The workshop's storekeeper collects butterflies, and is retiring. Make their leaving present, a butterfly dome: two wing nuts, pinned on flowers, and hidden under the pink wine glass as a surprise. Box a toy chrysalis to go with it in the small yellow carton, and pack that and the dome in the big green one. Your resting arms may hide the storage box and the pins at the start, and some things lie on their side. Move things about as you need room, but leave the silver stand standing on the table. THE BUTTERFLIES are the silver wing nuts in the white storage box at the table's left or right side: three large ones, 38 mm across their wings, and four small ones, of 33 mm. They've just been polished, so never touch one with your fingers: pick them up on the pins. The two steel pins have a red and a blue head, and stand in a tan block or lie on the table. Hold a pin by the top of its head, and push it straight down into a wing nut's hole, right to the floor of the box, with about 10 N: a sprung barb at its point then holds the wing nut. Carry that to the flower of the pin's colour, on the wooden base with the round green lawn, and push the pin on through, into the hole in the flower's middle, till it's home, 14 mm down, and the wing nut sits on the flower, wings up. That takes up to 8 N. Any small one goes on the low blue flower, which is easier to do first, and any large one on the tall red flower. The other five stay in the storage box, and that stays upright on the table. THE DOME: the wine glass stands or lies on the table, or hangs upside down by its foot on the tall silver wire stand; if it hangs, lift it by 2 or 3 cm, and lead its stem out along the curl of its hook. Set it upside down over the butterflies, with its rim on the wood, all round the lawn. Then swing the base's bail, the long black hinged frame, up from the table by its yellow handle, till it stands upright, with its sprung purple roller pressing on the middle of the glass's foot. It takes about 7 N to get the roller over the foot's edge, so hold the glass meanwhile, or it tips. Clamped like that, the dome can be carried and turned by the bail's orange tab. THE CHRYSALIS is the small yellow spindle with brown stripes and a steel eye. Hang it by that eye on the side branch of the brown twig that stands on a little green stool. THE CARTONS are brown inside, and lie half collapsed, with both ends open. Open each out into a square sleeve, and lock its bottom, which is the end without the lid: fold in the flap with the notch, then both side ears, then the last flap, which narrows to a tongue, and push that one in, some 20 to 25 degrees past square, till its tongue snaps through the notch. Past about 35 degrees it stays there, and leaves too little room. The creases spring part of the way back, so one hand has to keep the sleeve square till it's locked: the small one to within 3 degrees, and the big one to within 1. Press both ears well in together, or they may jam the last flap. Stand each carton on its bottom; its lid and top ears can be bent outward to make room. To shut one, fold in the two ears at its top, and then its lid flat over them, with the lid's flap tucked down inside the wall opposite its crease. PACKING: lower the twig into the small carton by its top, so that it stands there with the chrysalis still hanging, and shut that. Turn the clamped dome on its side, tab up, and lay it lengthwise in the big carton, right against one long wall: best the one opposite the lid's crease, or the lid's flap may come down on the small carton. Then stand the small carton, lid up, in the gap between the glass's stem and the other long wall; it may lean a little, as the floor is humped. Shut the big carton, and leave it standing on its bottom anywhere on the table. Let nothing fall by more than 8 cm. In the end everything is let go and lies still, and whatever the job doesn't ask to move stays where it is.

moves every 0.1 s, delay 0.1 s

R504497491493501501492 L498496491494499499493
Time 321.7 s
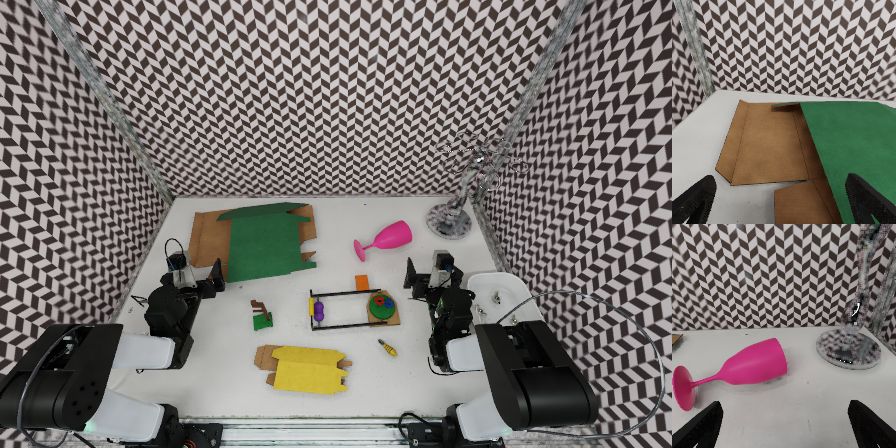C551 R559671355499510599600502501092 L408674357495516599600495506092

R508494482487503501492 L495492481487498499493
R514486464475505502481 L491484464476497498481
R519491452463507503485 L488486451465496497484
R522504443450508504477 L486497442454495495477
R524519432438509505484 L487510433444495494484
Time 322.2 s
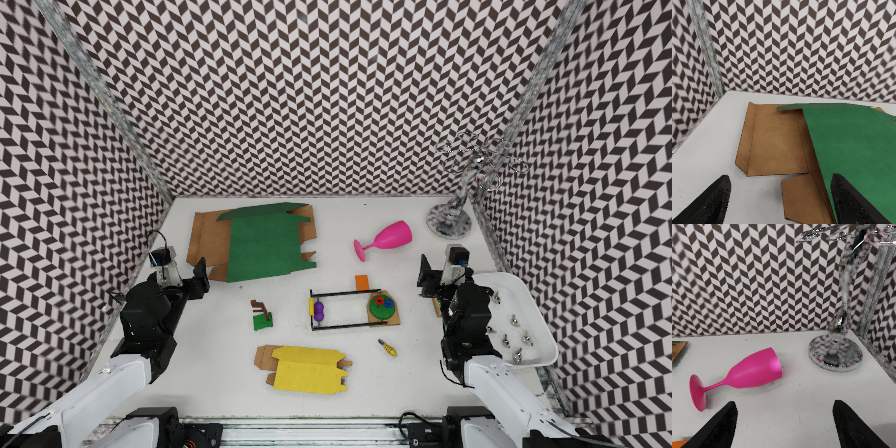C551 R562657348502517599600503498067 L406661349493524597600496509067

R525522419431510506487 L486514421437495493487
R526513406429510506495 L487507410435495493495
R523506402432510507500 L490500409439495492500
R519503401436509507500 L493498409443496492500
R512509411444506507500 L497505421452498493500
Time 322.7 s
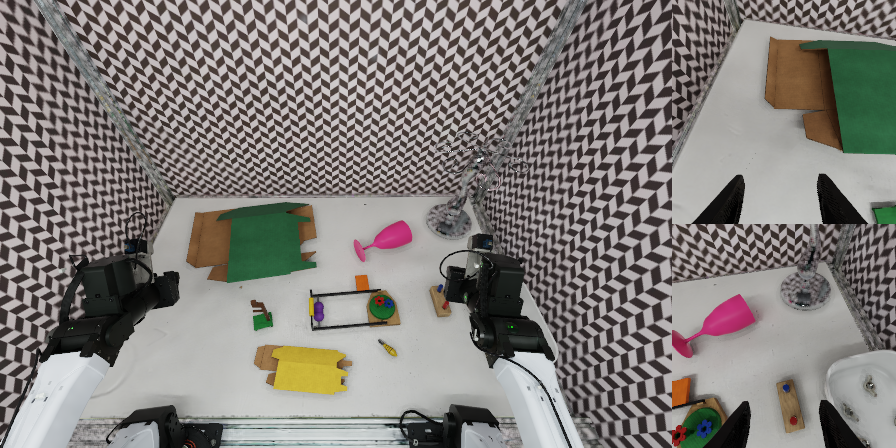C551 R573652332512567573598502481051 L399654330487573567598499520052

R505514424453503507500 L502511435461499494500
R497519443467500506500 L506515454474501495500
R492517462479498504500 L506508471485502497500
R493509477489498503500 L503501484493501498500
R495503487494498502500 L502497492497501499500
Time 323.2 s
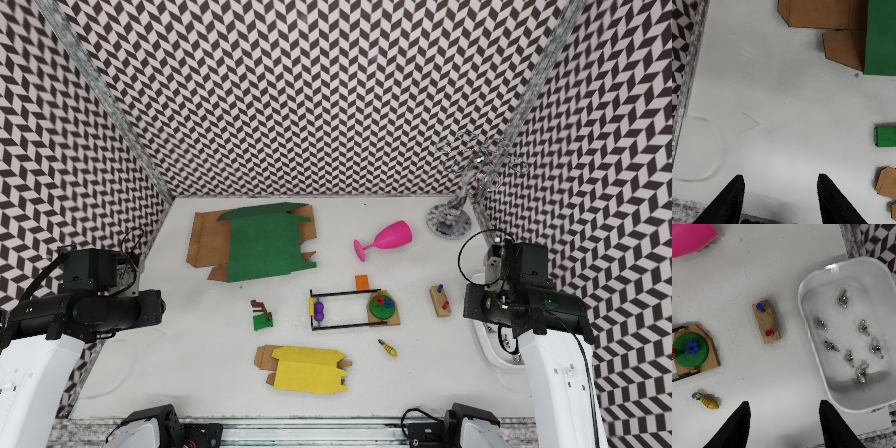C551 R575655315511590542597499476051 L399657315490591540598501521052

R497500492497499501500 L501495496
R496499494498498501500 L501494498
R497498495 L501493499
R498498495 L501493499
R497498496 L500493499
R497498496 L501493500
R497498496 L501493500
R497498496 L501493500
R497498496 L501493500
R497498496 L501493500
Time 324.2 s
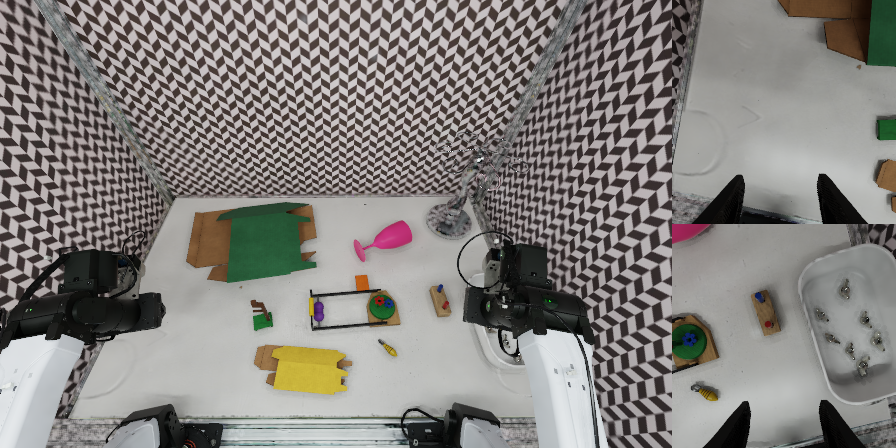C551 R575656314510591541597499477051 L399658314491592539598501521052

R497498496 L501495500
R497498496 L501498499
R497498496
R498498497
R498497497
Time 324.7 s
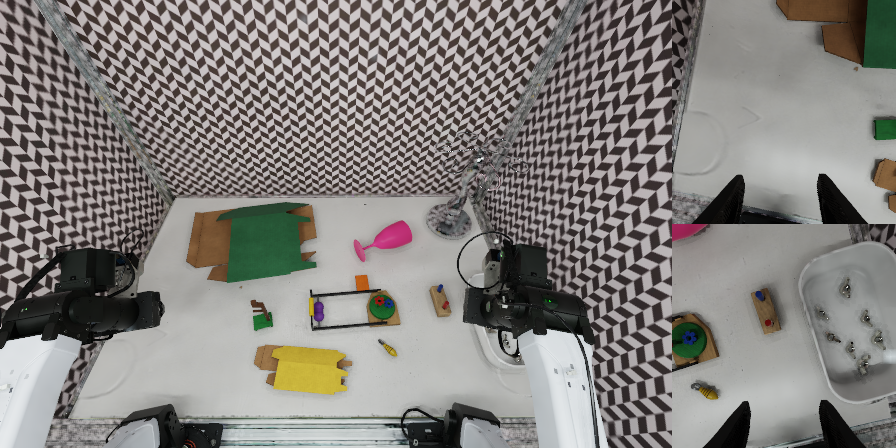C551 R575656314510591540597499477051 L399656314491592539598501521052

R498497498
R498497498
R498497498
R498497498
R498497498
R498497498
R497503505499498501500
R496509513499497501500
R495521527498496501490
R494530540498495500491
R494537547498495500489
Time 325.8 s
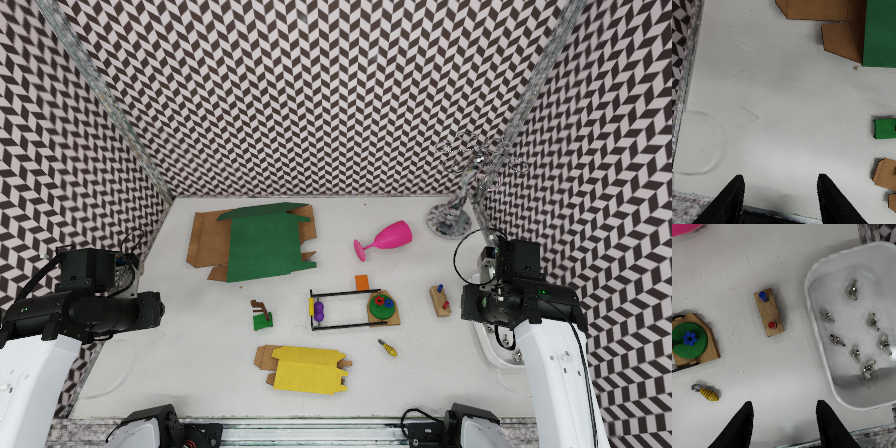C551 R573660319507593537598500481042 L399656314491592539598501520052

R495539549499496500494
R496536550501496500494
R496536550501497500500
R496532546501497500500
R496529542502497500500
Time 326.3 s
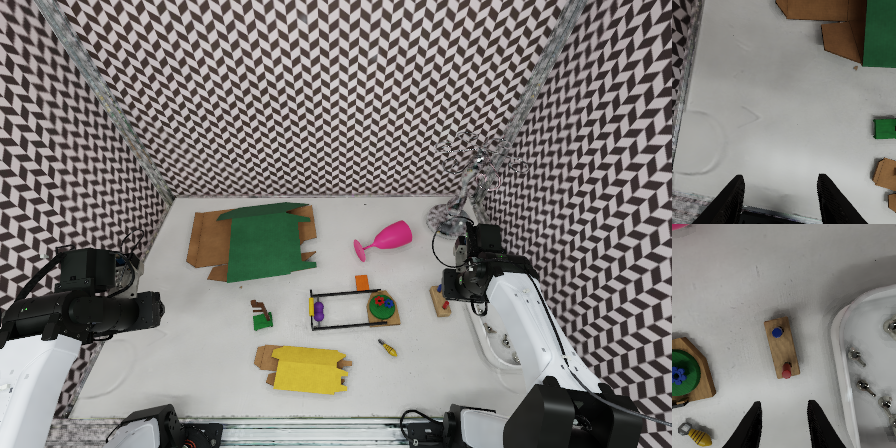C551 R572675334504595532599500487034 L399656314491592539598501520052

R497518535503498499500
R498509530504498499500
R498503521504498499500
R499501513503499500500
R499501506
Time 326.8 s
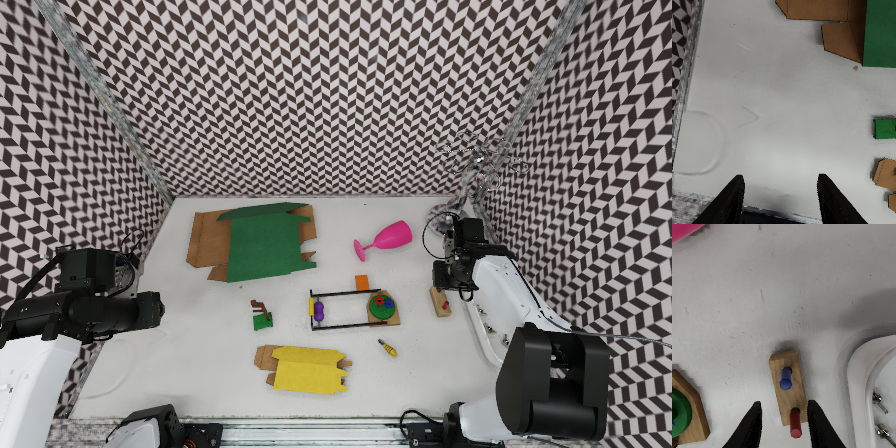C551 R571682344504594533599500490034 L399656314491592539598501520052

R499501504
R499501504
R499501503
R499501503
R499502503
R499501503
R499502503
R499501503
R499502503
R499502503
R499502503
R499501503
R499502503
R499502503
R499502503
R499502502
R499501502
R499501502
R499500502
R499501502
R499500502
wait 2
R499508501
R499514501
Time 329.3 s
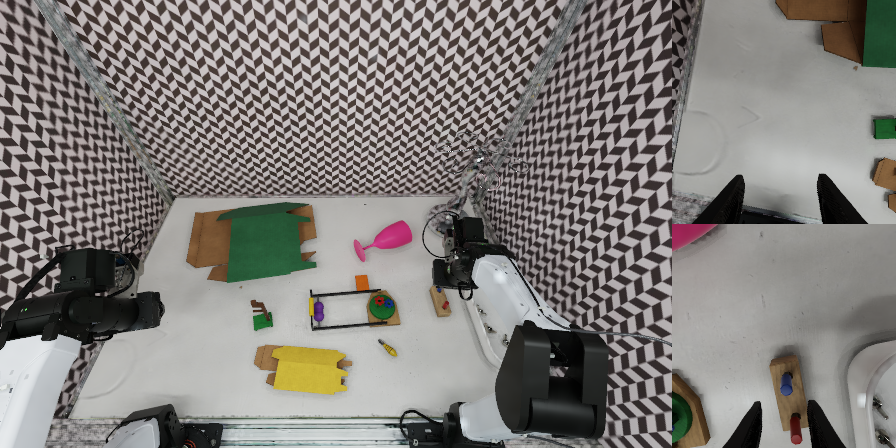C551 R571682345503594533599500490034 L399656314491592539598501520052

R499519500
R499520497
R499518496
R499515497
R499515497
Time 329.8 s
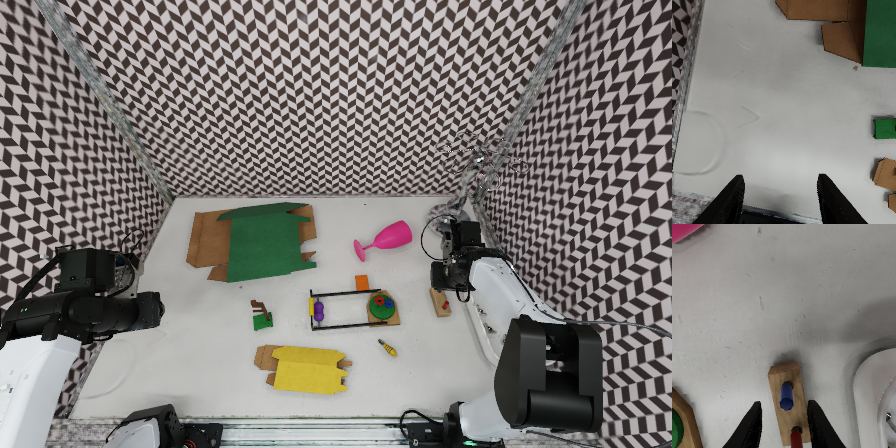C551 R571686346503594535599500490034 L399656314491592539598501520051

R499517496
R499517496
R499515496
R499512496
R499509496
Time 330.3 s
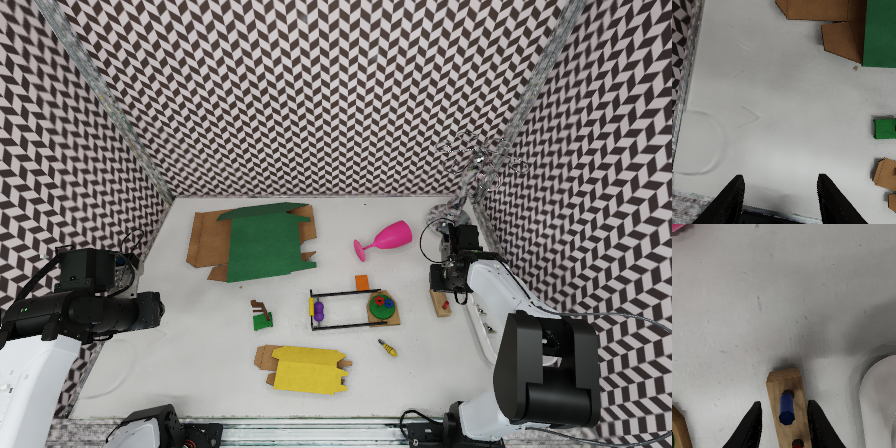C551 R571689347504594535599500490034 L399656314491592539598501520051

R499508495
R499508494
R499508494
R499508494
R499508493
R499508493
R499508493
R499508494
R499508493
R499507494
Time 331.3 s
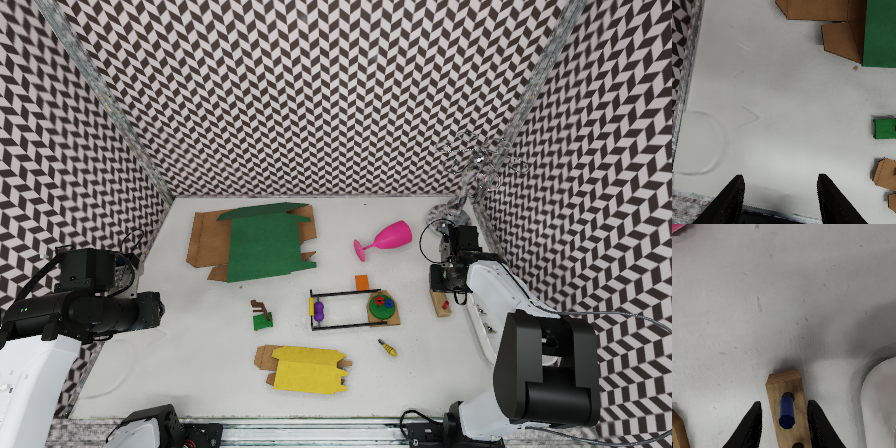C551 R571690347503594535600500490034 L399656314491592539598501520051

R499506495
R499505496
R499505496
R499505496
R499505496
R499505496
R499504497
R499503498
R499502499
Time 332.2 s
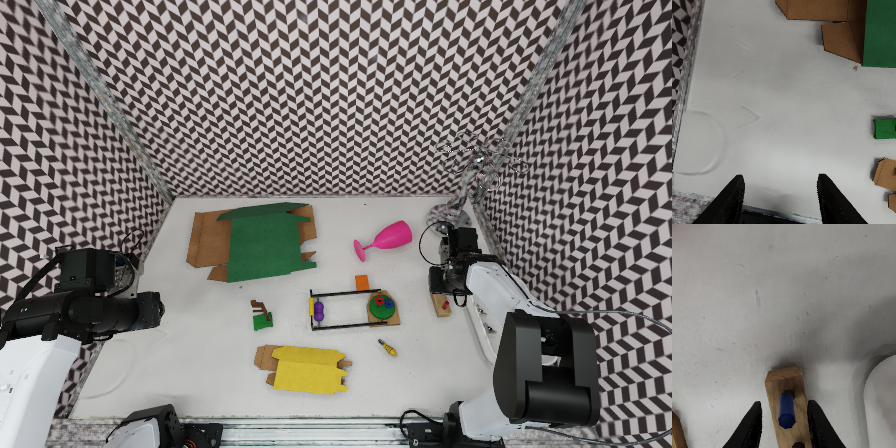C551 R571691346503594534600500490034 L399656314491592539598501520051

hold
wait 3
R500501499500500499466
R500500500500500500466
R500500500500500500486
R500500500500501500490
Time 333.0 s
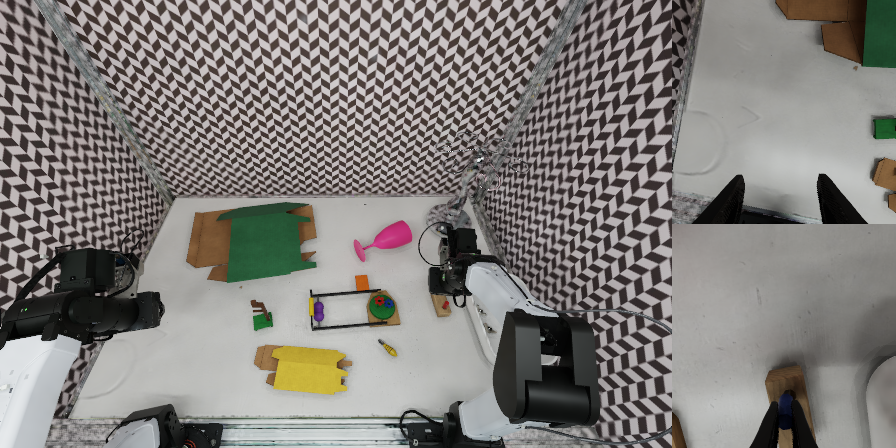C551 R571691345503594534600500490010 L399656314491592539598501520051

R501500500500501500490
R501500500500501500490
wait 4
R500491500
R501481500
R501463499
R501446501
R502432500
R504427495
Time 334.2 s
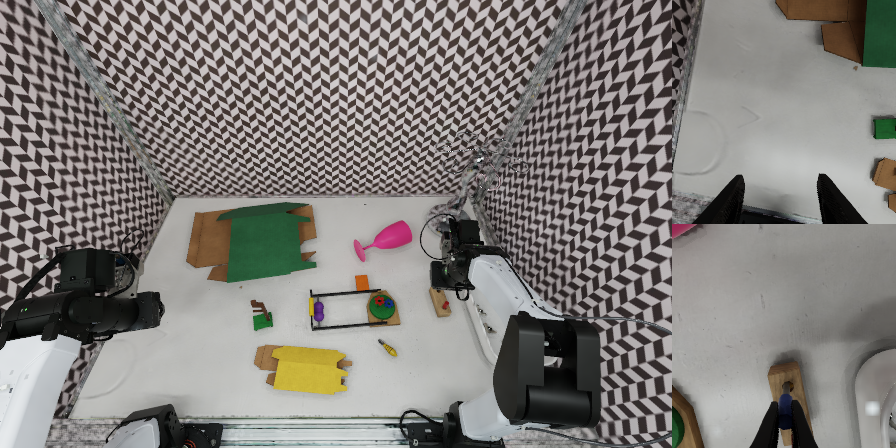C551 R571683347503594533600500490010 L399656314491592539598501520051

R506426489
R507428484498499500490
R511429480497499500490
R513430476496498500490
R520436472495497500490
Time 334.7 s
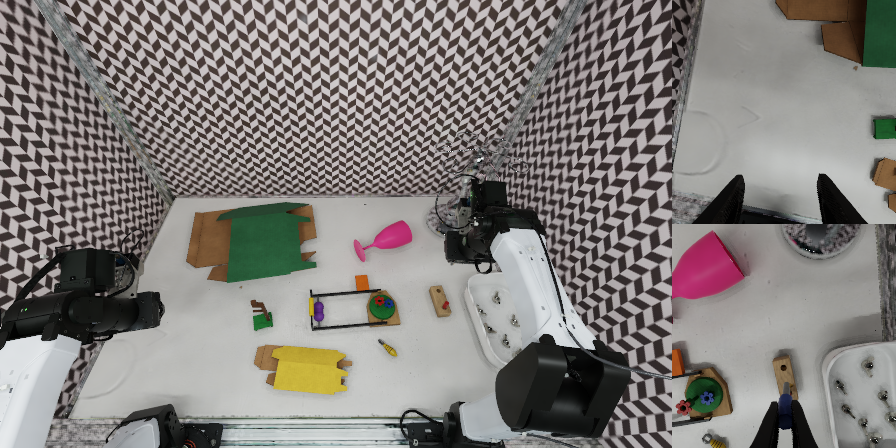C551 R574651348504592539599500490010 L399656314491592539598501520051

R525444469493496500490
R534479464492495501490
R538508461492493501490
R532539464492493502490
R524548473497492501490
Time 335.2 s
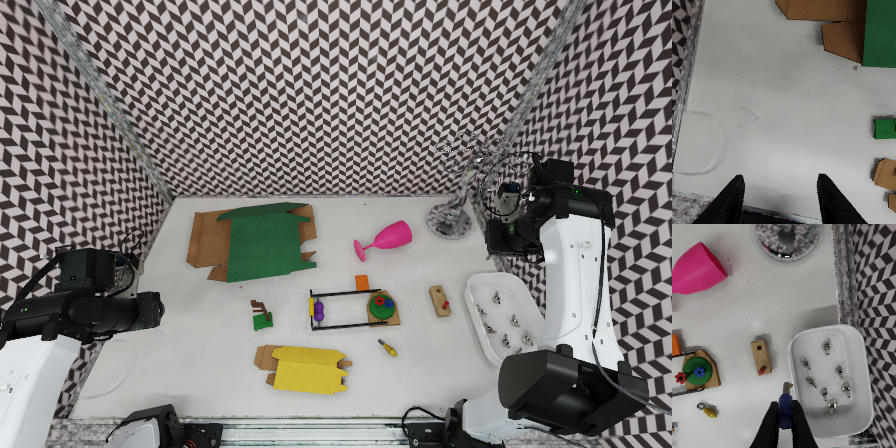C551 R590645337503595531599500489010 L399656314491592539598501520051

R515549487503491499490
R514547497507492498490
R514546504509493497490
R516547507510495496490
R513542509510495496490
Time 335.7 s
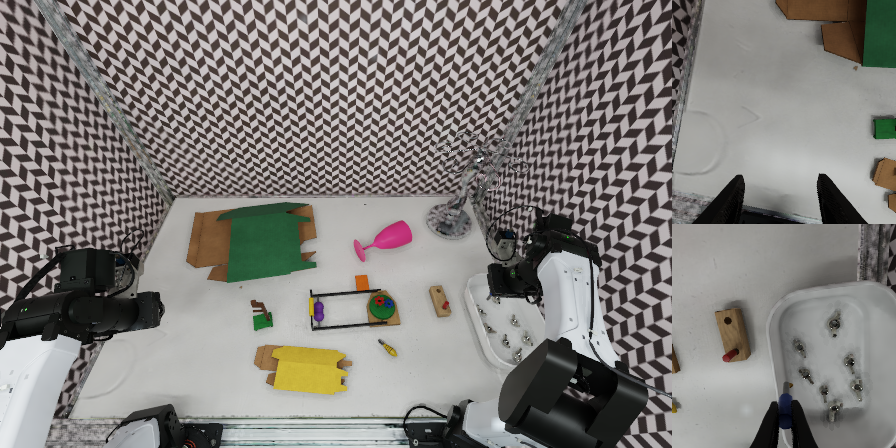C551 R594672330498597525600503495010 L399656314491592539598501520051

R512535510510496496490
R511521513510497496490
R509514512509497496490
R507505511507498497490
R505501508505498499490
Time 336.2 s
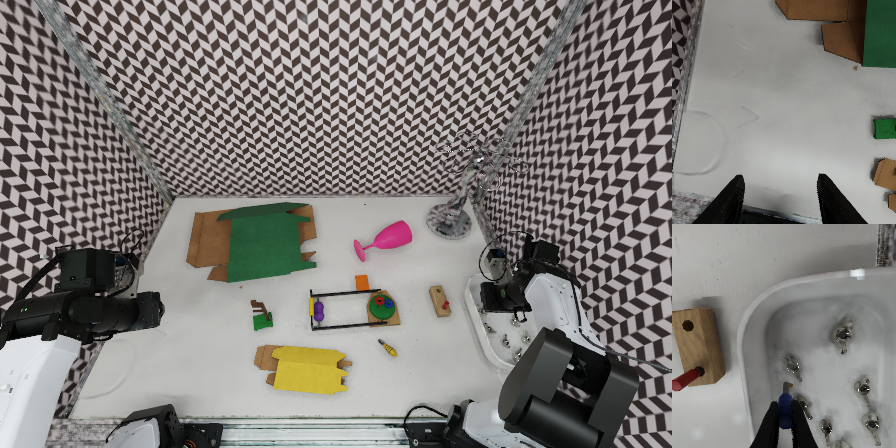C551 R596685331501595531600500498010 L399656314491592539598501520051

R504498505503499500490
R502498503
R501498501
R501497501
R500497501
R500497501
R501497501
R500497501
R500497501
R501497501
R501497501
R500497501
R500497501
R501497501
R500497501
R500497501
R501497501
R501497501
R500497501
R500497501
R501497501
R501497501
R501497501
R501500501
R502503501
R503506501
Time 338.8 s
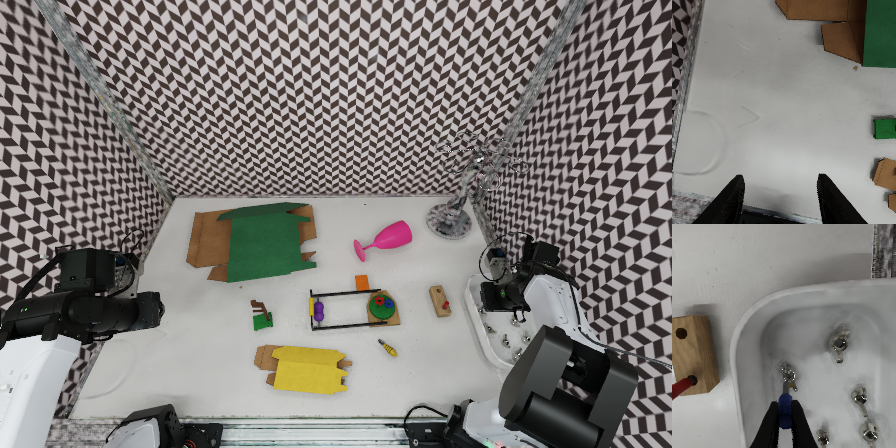C551 R597685332501594533600500498010 L399656314491592539598501520051

R503508500
R502509500
R502507500
R501504500
hold
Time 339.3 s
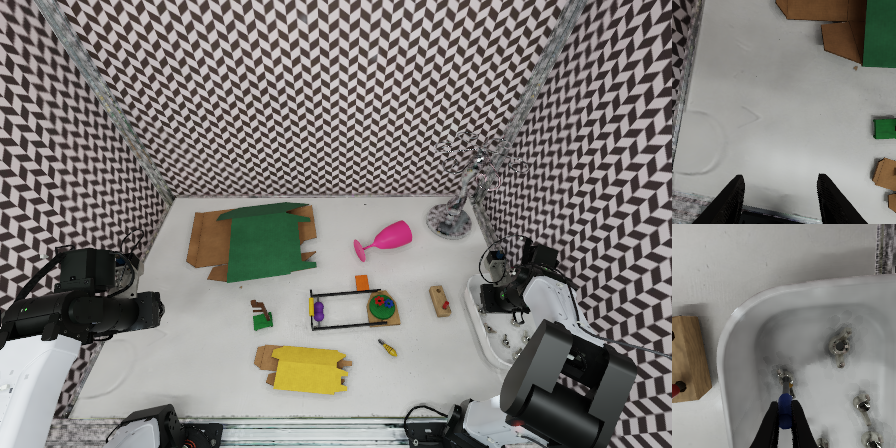C551 R598688332501595533600500498010 L399656314491592539598501520051

hold
hold
hold
R500504499
R499508500
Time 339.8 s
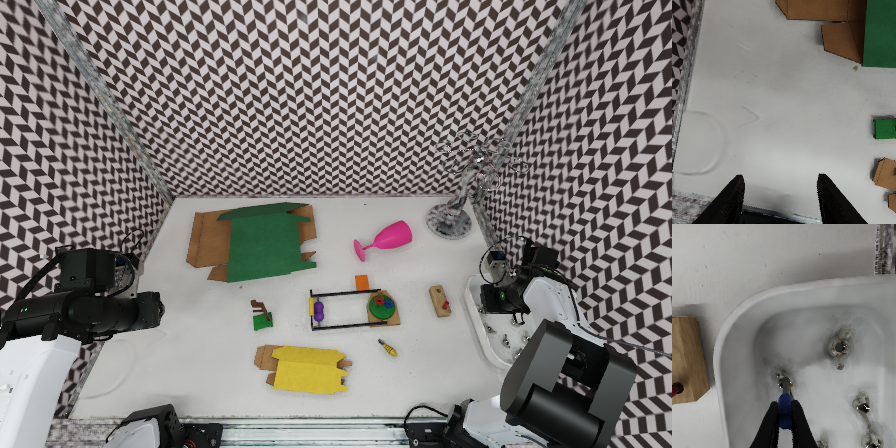C551 R598688332501594533600500498010 L399656314491592539598501520051

R500511500
R500512501
R499511498499500500490
R498511494497500501490
R497513491495500502490
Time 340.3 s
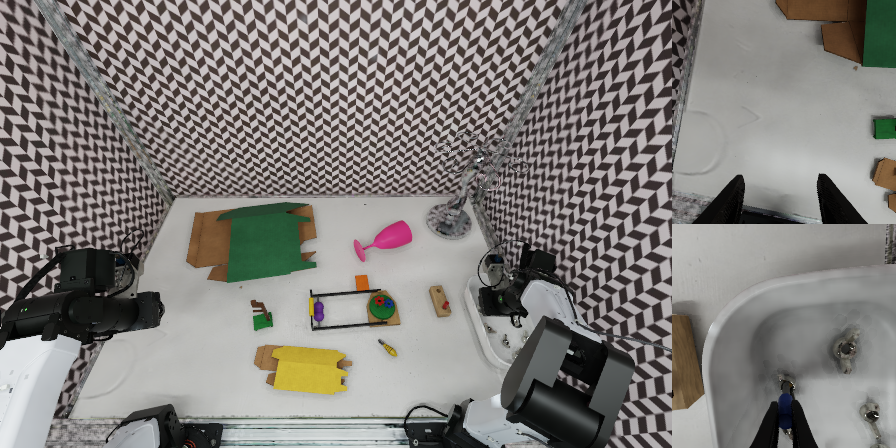C551 R598691332500594533600500499010 L399656314491592539598501520051

R495515488494500502490
R495517487493500502490
R494519485492501503490
R493521482491501503490
R492523480489501503490
R492523480489501503490
R492524480489501504490
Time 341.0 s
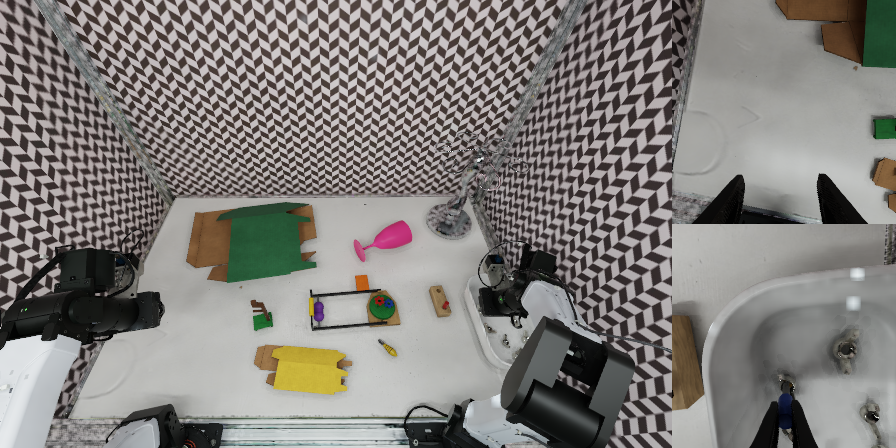C551 R598691332500594534600501499010 L399656314491592539598501520051

R493524480489501504490
R492523480489501503490
R492523480489501503490
R492523480489501503490
R493523480489501503490
R493523480489501503490
R493523480489501503490
R493517482490501503490
R494510484491501503490
R496497489494500502490
R498483495497500500490
R500470498499500499490
R503458504503500498490
R504447506504500497490
R502443502503500498490
R499447498
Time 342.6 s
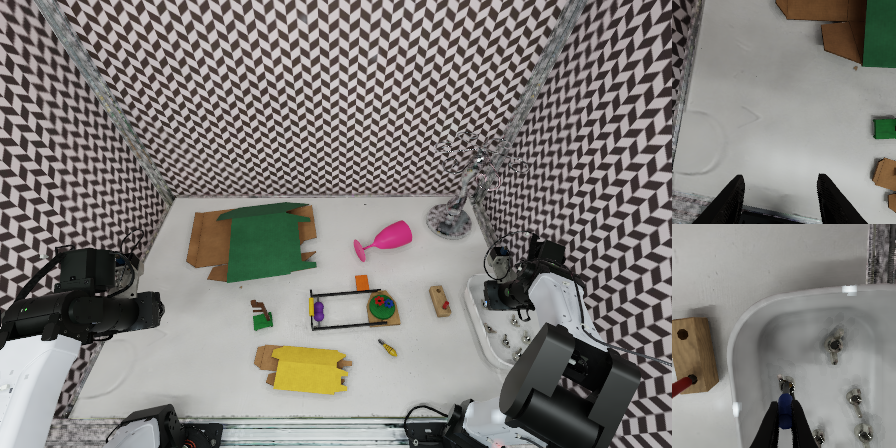C551 R598682333500594534600501499010 L399656314491592539598501520051

R497454494
R495465492
R495472492
R495480492
R497485494
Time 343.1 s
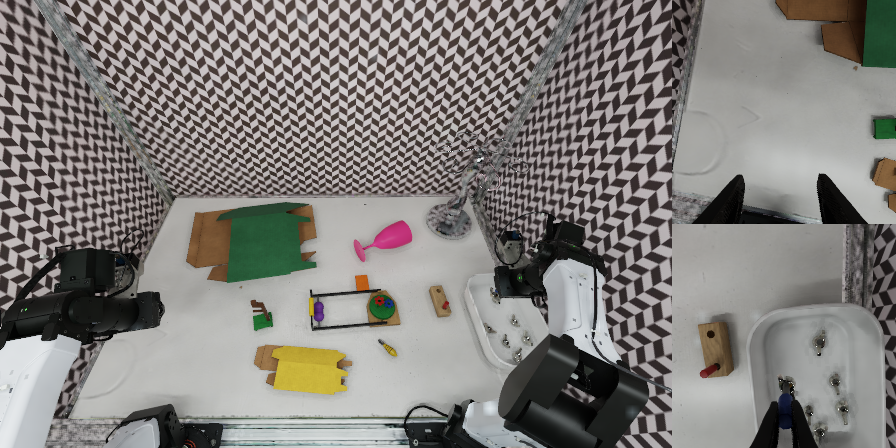C551 R598669333500594533600501499010 L399656314491592539598501520051

R498487496
R499487498
R500487499
R500486500502500498490
R500486500502500498490
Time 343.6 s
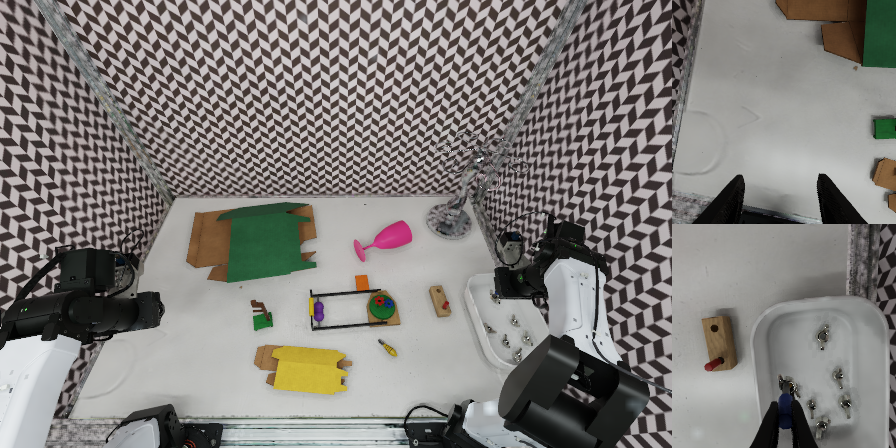C551 R598669332499595532600502499010 L399656314491592539598501520051

R500486500503500498490
R500487500503500498490
R500487500503500498490
R500487500503500498490
R500487500503500498490
R500487500503500498490
R500488500
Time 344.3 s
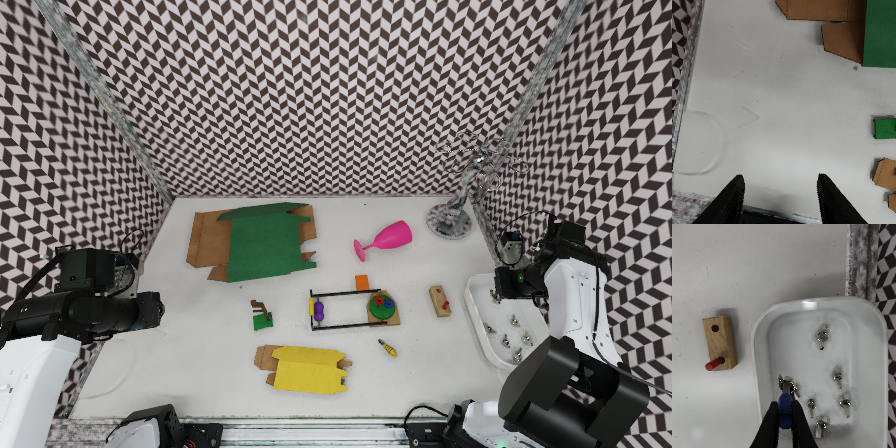C551 R598667332499594533600501499010 L399656314491592539598501520051

R500492501
R500497500
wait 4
R490496501
R480491502
R462488502499502500490
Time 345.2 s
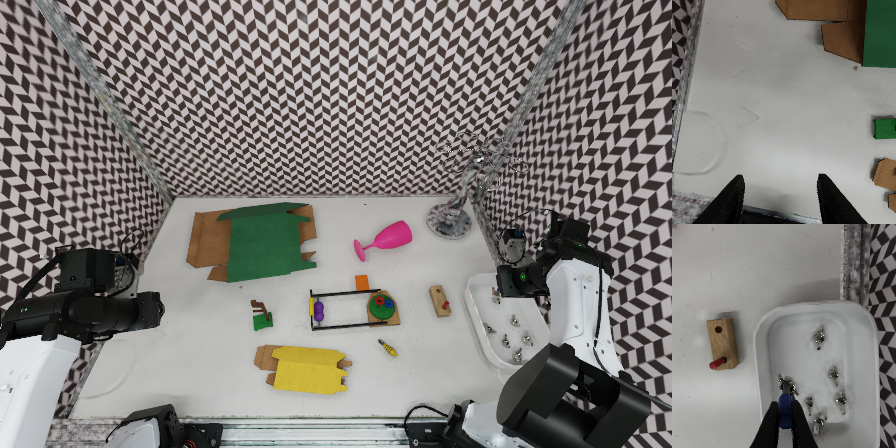C551 R597665332500594534600500499010 L399656314491592539598501520051

R448487503499503500490
R441494501499505500490
R441502499498508500490
R444513498497510500490
R446518499496512500490
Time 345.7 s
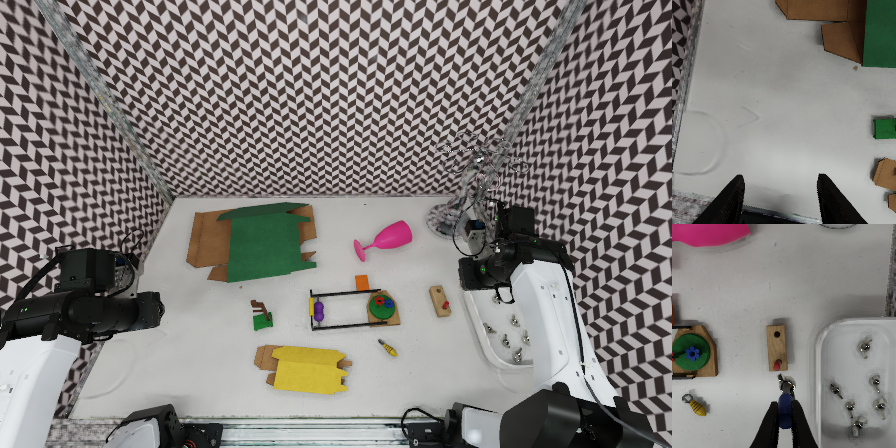C551 R570660334497593536600501506010 L399656314491592539598501520051

R448521502498512499490
R449521505500513499490
R450525507501513498490
R451528508501513498490
R459532509500513498490
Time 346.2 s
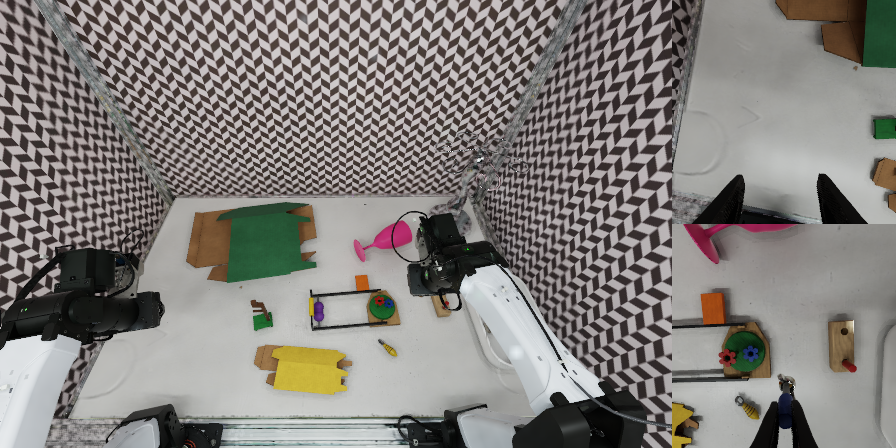C551 R544666333496594533600503504010 L399656314491592539598501520051

R466534509501513498490
R479529510502512498490
R486525509502510497490
R495517509502508497490
R500513507502506497490
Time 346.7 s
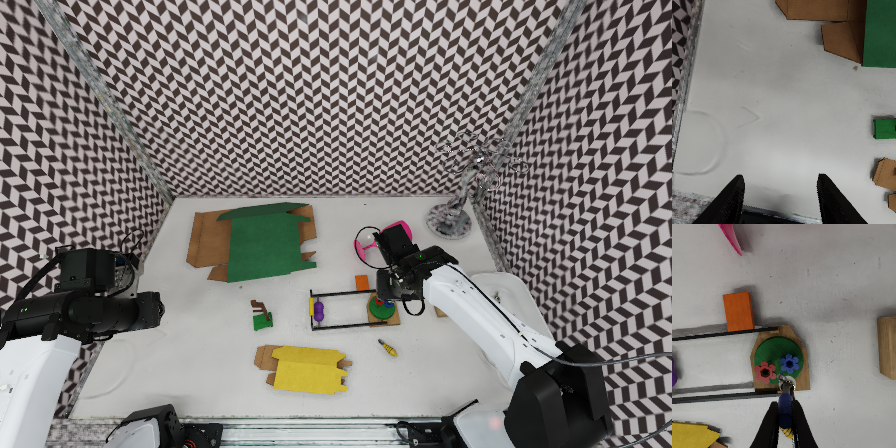C551 R533674334498595532600503497010 L399656314491592539598501520051

R503510505501505497490
R504510503501504497490
R504510502500504496490
R504510502500503496490
R504510502500503496490
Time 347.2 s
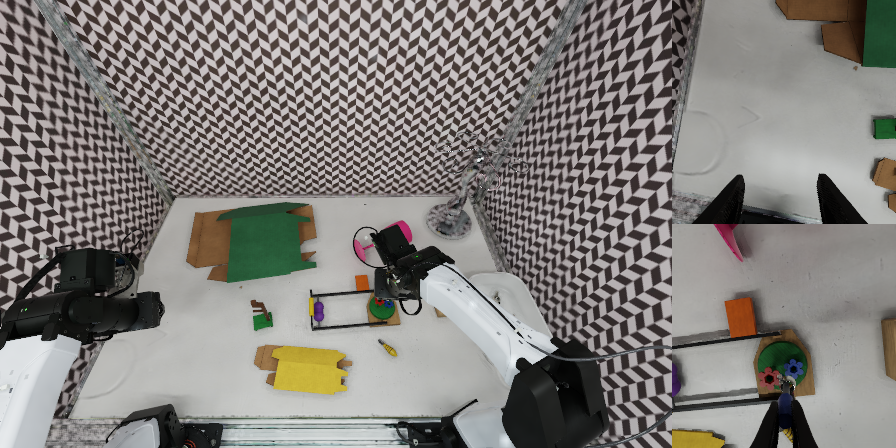C551 R533675335498594533600504495010 L399656314491592539598501520051

R504510502500503496490
R504510502500503496490
R504510502500503496490
R504510502500503496490
R504510502500503496490
R503509501500502497490
R502506501
R501502501
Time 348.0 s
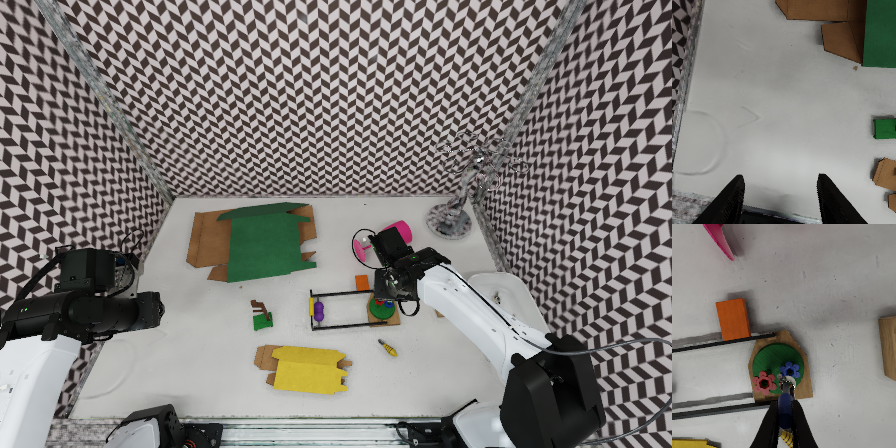C551 R534677335501594533600501492010 L399656314491592539598501520051

hold
hold
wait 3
R502505500
R503508500
R504510500500501499490
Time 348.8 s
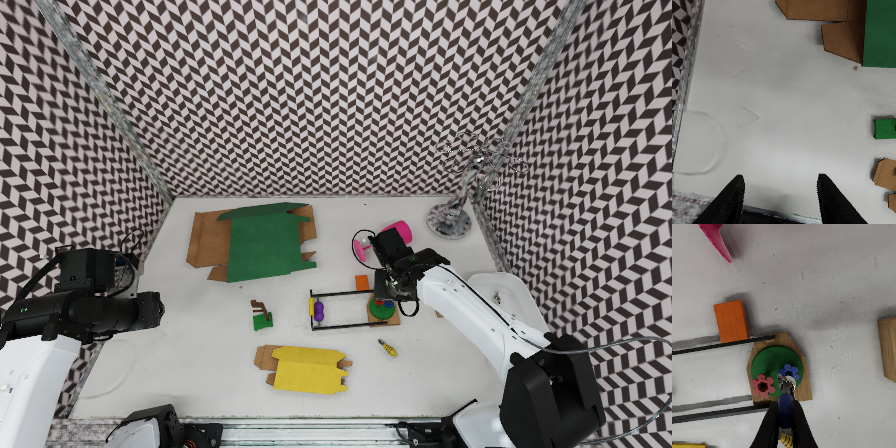C551 R534678335502594534600501492010 L399656314491592539598501520051

R504507502
R503506503
R502507503
R502508502
R502506502
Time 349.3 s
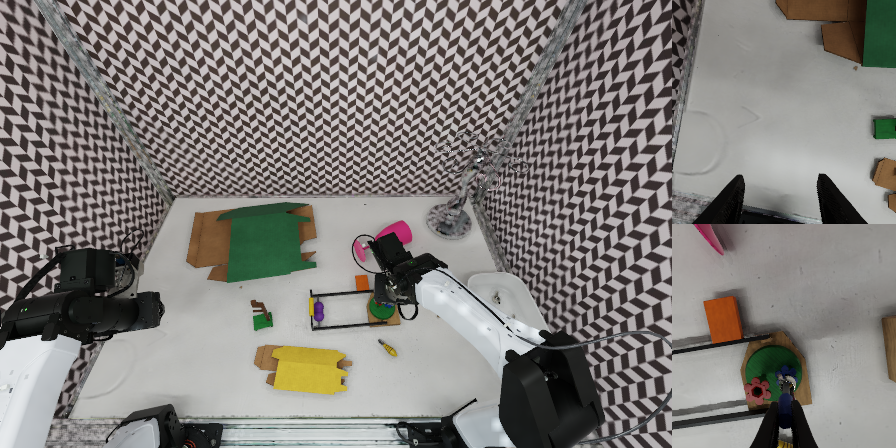C551 R534682335503594533600500492010 L399656314491592539598501520051

R502503502
R501500503
R501500502
R502500501
R502500501
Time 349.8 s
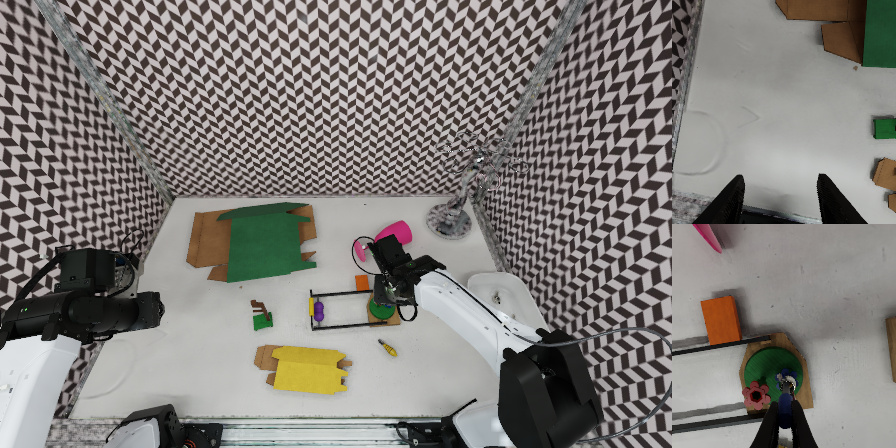C551 R534682336503594534600500491010 L399656314491592539598501520051

R502500501
R502500501
R502500501
R502500501
R502500501
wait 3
R501502501
R501505500
R501510497498500499490
R502514494496499499490
R502516491494499499490
R503519488493499499490
R505522484491499498490
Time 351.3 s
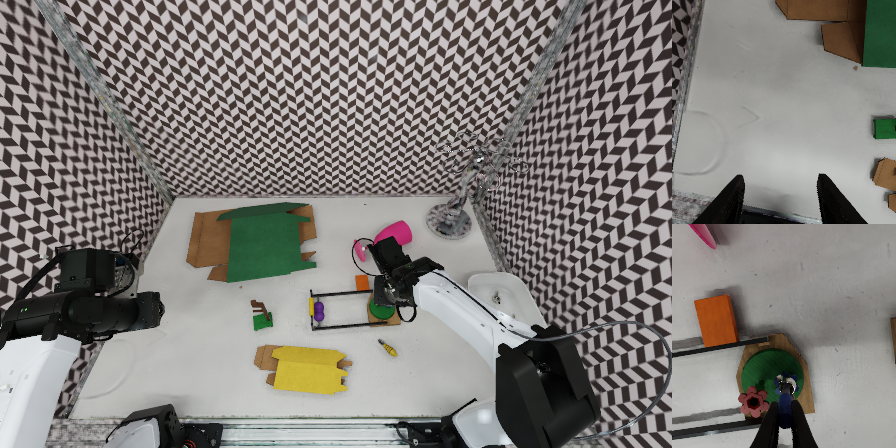C551 R534685336503594533600500491010 L399656314491592539598501520051

R505522482490499498490
R504519483490499498490
R504517483491499498490
R504520481490499498490
R505522480489499498490
R505525478488499497490
R506527476487498497490
R506528476487499497490
R506528476487499497490
R506527476487498497490
R506527476487498497490
R506528476487498497490
R506528476487499497490
R506527476487498497490
R506527476487498497490
R506528476487499497490
R503514488493499499490
R500500500500500500490
R500500500500500500514
R500501500500500500511
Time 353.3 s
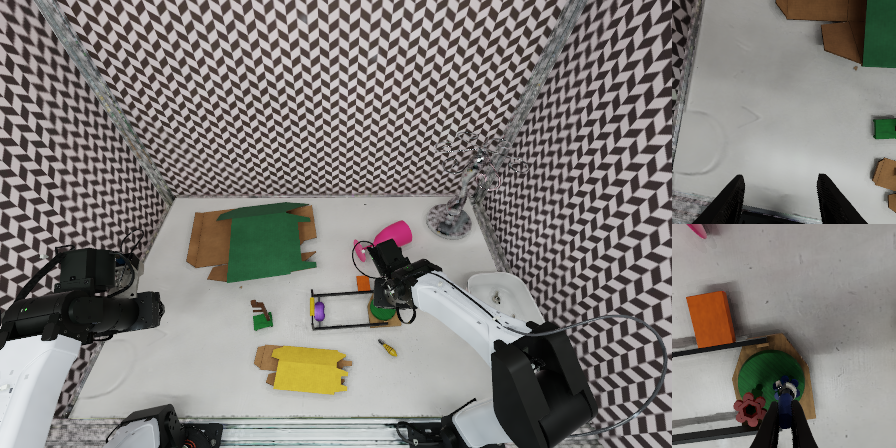C551 R535687335503595532600499491011 L399656314491592539598501520051

R500501499499500500509
hold
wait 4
R500492499
R500484499
R500469500
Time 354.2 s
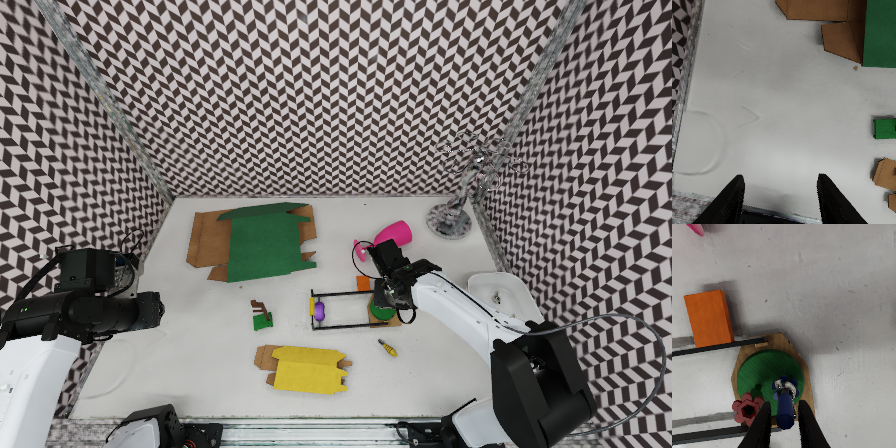C551 R535687334504595531600499491021 L399656314491592539598501520051

R500458501
R516453499502500501506
R534454495501501501506
R552469491501500500508
R557483490500498500505
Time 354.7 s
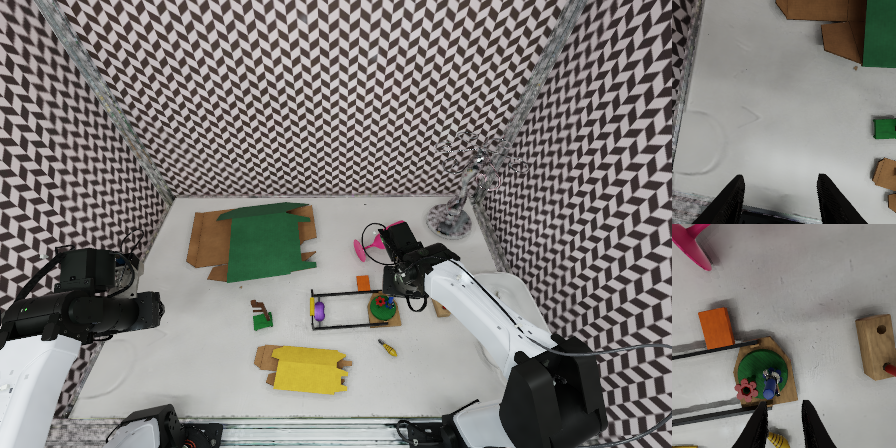C551 R545673336506594533599499485028 L399656314491592539598501520051

R556502490500496501505
R553516490499494501500
R542522494500493501500
R531520501503492502500
R517515506506491502500
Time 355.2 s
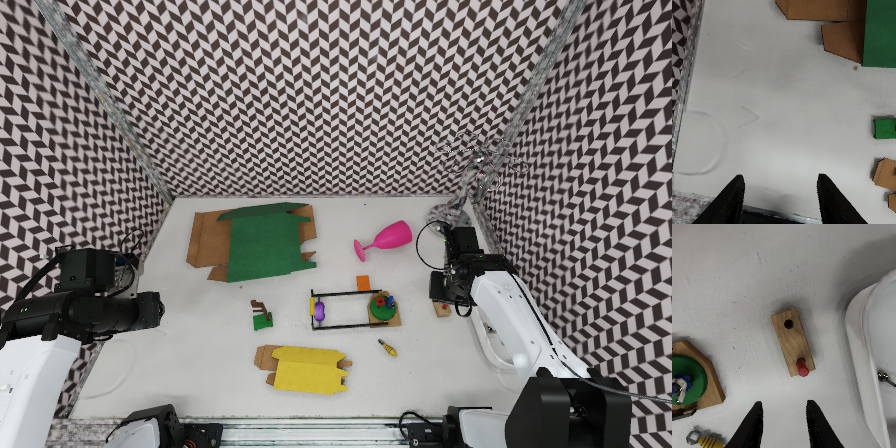C551 R570679331509596528598497480032 L399656314491592539598501520051

R508512508507492502500
R500505509506493502500
R497499509506494502500
R495496508505495502500
R495497505504496502500
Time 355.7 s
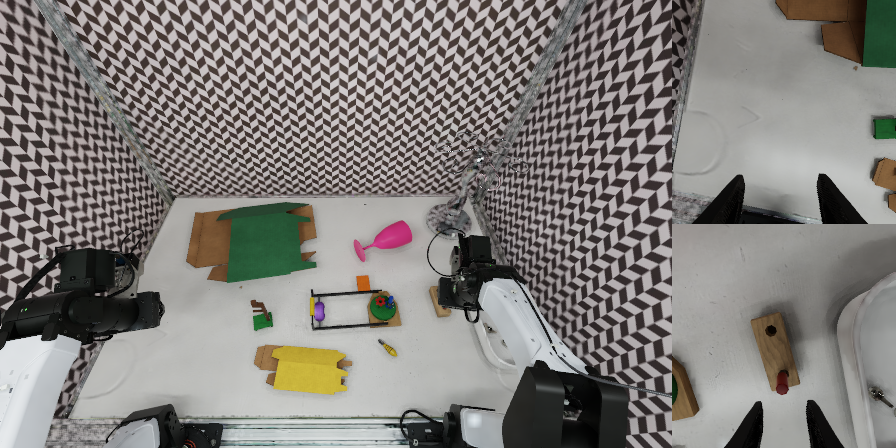C551 R573683332507595531599498485032 L399656314491592539598501520051

R495497504503497502500
R495498503503497502500
R495498503502498502500
R495498502502498502500
R495498502502498502500
R495498502502498502500
R495498502502498502500
R495498502502498502500
R495498502502498502500
R496498502502498502500
R497498502
